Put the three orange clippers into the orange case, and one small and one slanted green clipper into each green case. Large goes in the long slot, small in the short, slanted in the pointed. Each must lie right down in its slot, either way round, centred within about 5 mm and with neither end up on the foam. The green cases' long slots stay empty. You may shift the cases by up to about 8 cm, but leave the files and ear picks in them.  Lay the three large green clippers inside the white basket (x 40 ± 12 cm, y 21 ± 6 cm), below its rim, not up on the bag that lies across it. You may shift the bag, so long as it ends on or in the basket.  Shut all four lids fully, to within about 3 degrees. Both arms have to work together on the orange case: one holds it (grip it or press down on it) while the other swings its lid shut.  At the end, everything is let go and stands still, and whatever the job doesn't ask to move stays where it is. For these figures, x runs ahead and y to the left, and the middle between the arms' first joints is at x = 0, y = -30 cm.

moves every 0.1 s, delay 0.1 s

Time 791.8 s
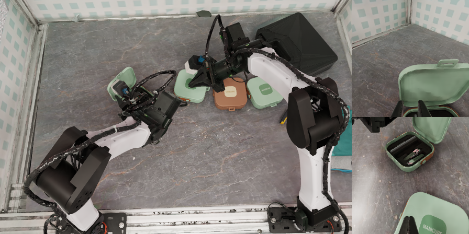C568 R505700354420558486483500598000 L452694344434533567570496571015

L499470499476510485487
L500482501474512486492
L495497506474512486500
L491504511475513485500
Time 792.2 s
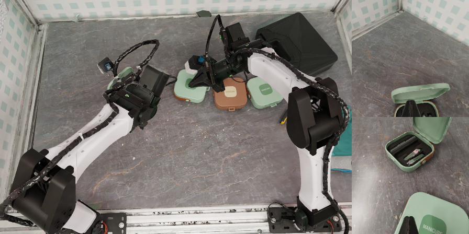C568 R505700354420558486483500598000 L452681348448555565574493567000

L486505516477514483500
L485507518477515482500
L486508519478516482500
L487510517478517482500
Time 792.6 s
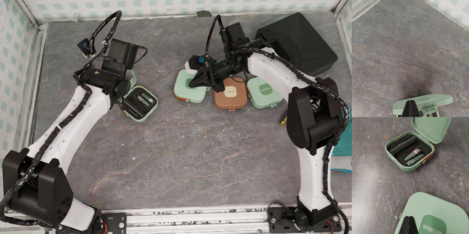C568 R505700354420558486483500598000 L444680355464575556577490563000

L489509514478517481500
L490507511479517481500
L497514504479517480500
L503522497479516480500
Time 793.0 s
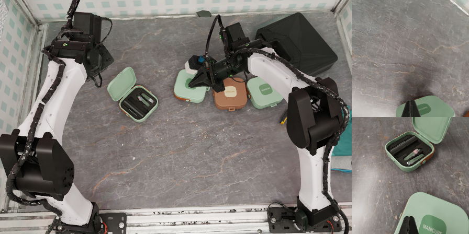C568 R505700354420558486483500598000 L436681363486588544581485556000

L509535490478516480500
L511543489479515479500
L510532489485511484500
L508524492491508489500
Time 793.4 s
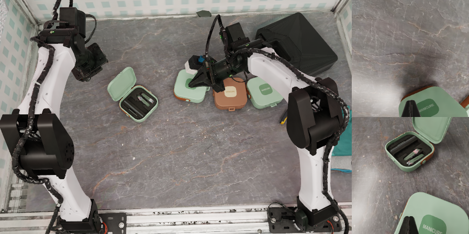C568 R505700354420558486483500598000 L436692363507596526584480550000

L508515495495506492500
L511506491497504495500
L514503486497502496500
L518498482498501498500
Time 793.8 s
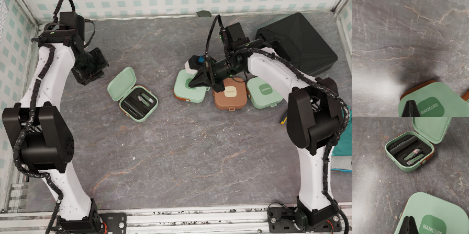C568 R505700354420558486483500598000 L437696361515597521585476547000

L521489481
L525481480
L524479481503499498500
L519484482503498498500
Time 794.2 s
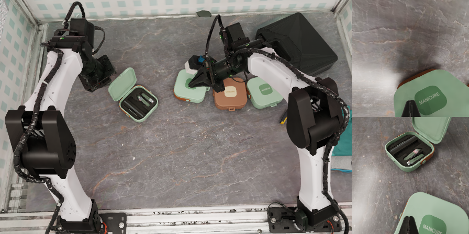C568 R505700354420558486483500598000 L444696355517597517586477546000

L516490485
L512495486
L511495489
L509494491
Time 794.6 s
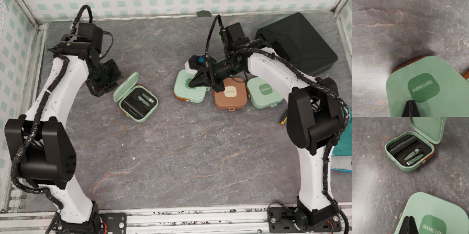C568 R505700354420558486483500598000 L449695351518597518586476546000

L508493493
L507493493
L506493492
L506493492
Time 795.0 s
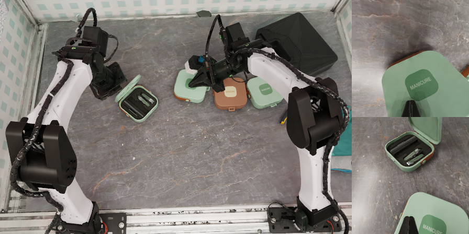C568 R505700354420558486483500598000 L452696349518597518585475546000

L504493494
L502493496
L501493497
L500493497
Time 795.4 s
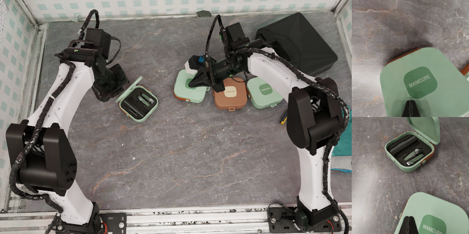C568 R505700354420558486483500598000 L453696348518597519585475546000

L500493497
L500494498
L500496499
hold
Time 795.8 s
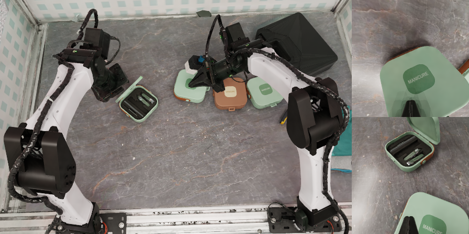C568 R505700354420558486483500598000 L453694348518596520585474547000

hold
hold
L510507490
L520514482
L526521478
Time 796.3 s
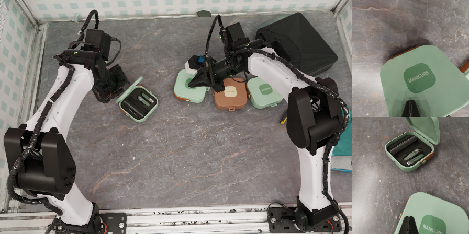C568 R505700354420558486483500598000 L455695346517597519585475547000

L525523483
L515515494
L510516500503498499500
L508515503503498499500
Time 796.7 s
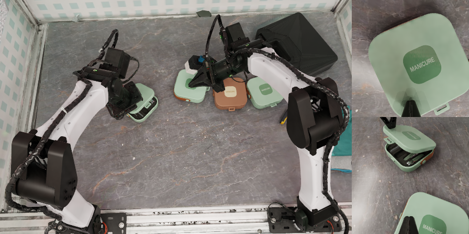C568 R505700354420558486483500598000 L463703337517597516586477546000

L507517501503498499500
L506516502
L505514503
L504511505
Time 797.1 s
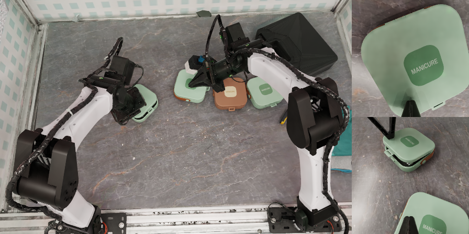C568 R505700354420558486483500598000 L464708336517597518585476547000

L503510505
L502510505
L501511504
L501514503
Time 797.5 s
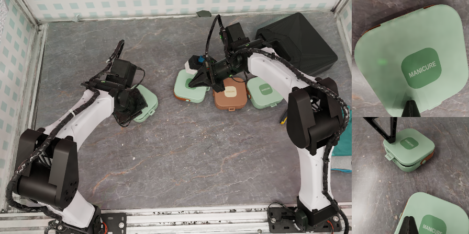C568 R505700354420558486483500598000 L465710337518596520585475547000

L501515502
L500513503
L500511502
L500510502
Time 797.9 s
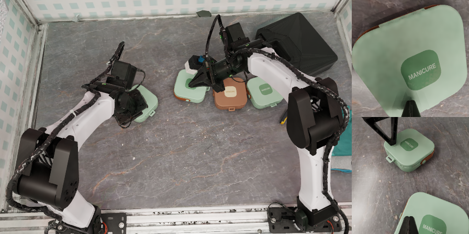C568 R505700354420558486483500598000 L465712337518596521584474546000

L500510501
L499510501
L499510500
L499509500
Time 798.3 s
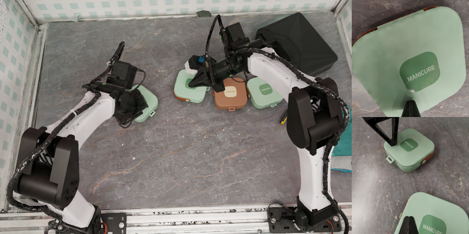C568 R505700354420558486483500598000 L465712337518596522584473546000

L499508500
L499508500
L499508500
L499508499
L499508499
L499508499
L499508499
L499508499
L499508499
R503496496500500500518 L499502499
R507492492500500500518 L499496499
R515482480500500500531 L499480498498500501514
R523468471502500501518 L498463496498500501508
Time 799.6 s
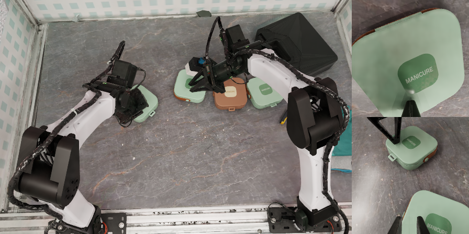C568 R506701352421559484483503598022 L465712338518596521584474547001

R528463466504500502527 L496452490498500501523
R530467467505499502518 L493446482500500500516
R526478468503499502510 L490448475500500500511
R523489470501498501508 L487456466500501500521
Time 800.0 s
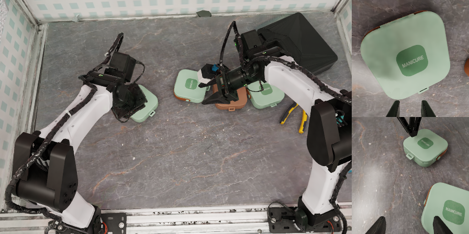C568 R514694344420559486484502599053 L465704337517597519585475547025

R521494470500498501507 L485465461500501500521
R521493471 L483472454500501500511
R515491479502498502500 L485482463
R510490485502498503500 L485488465499501500514
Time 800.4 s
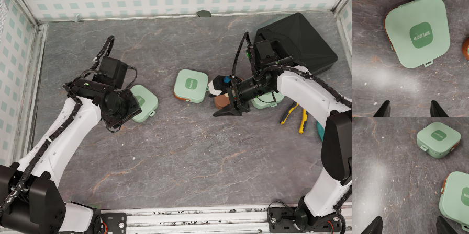C568 R521694335421560485484503599060 L462694327518596520585475547045

R506492489502498503500 L486493468499501500514
R506495489501499503500 L486495465499501500508
R506494490501499503500 L488491469
R504492493502499503500 L491490476
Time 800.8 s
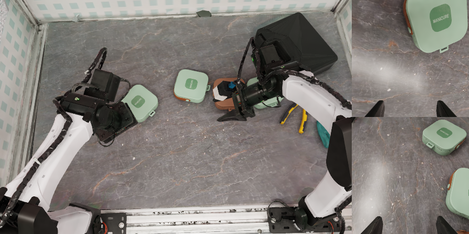C568 R524694331421560485483503599060 L459693318517597518585476548059

R502491496503499503500 L492493480
R501491497502499503500 L493496482
R501492498502499503500 L493496483
R501492499502499503500 L494495485
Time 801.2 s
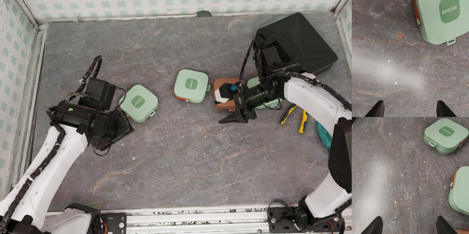C568 R525694329421560485483503599060 L457692312517597519585476548059

R501492498502499503500 L494494486
R500492498502499503500 L495495486
R500493498502499503500 L496496488
R500494499 L497497490
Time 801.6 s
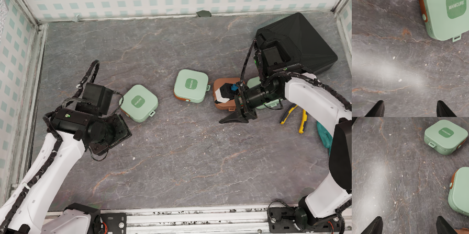C568 R526694329421559485483502599060 L455693309517597519585476548059

R500494499 L498496493
R500495499 L498495494
R500496499 L499494495
L499493495
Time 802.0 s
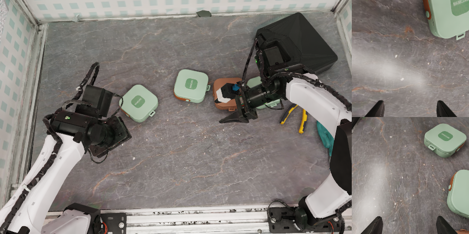C568 R526693329420558485483501598060 L455694308517597518585477548059

L499493495
L499494496
L499497497
L500500498
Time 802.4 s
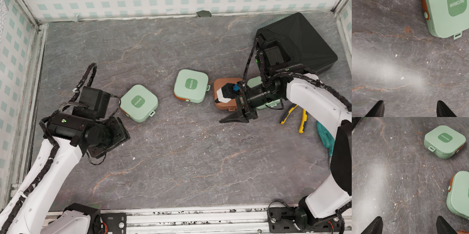C568 R525692329420558486482500598060 L455692307517596520585475547059

hold
hold
hold
hold
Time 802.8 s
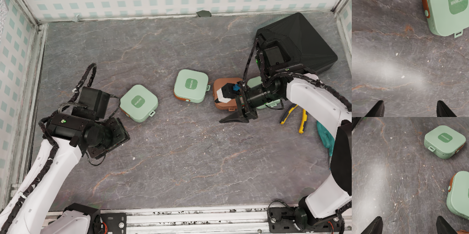C568 R525692329420558486482500598060 L455692307517597519585475546059

hold
hold
hold
hold
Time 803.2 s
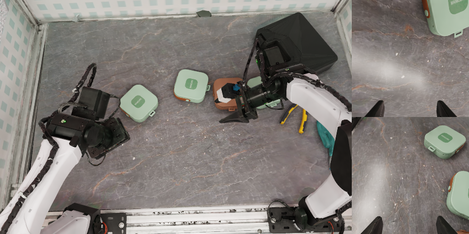C568 R525692329420558486482500598060 L455692307518597519585475546059

hold
hold
hold
hold
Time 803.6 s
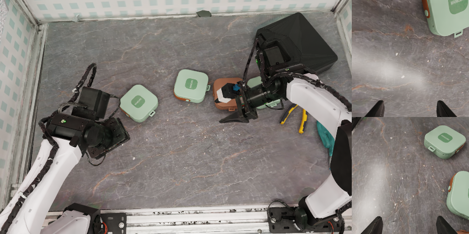C568 R525692329420558486482500598060 L455692307518597519585475546059

hold
hold
hold
hold
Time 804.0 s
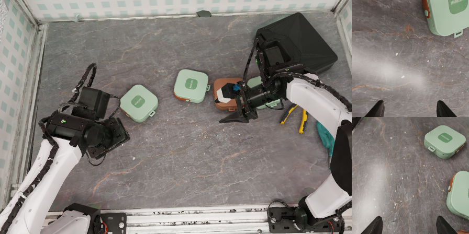C568 R525692329420558486482500598060 L455692307518597519585475546059

done
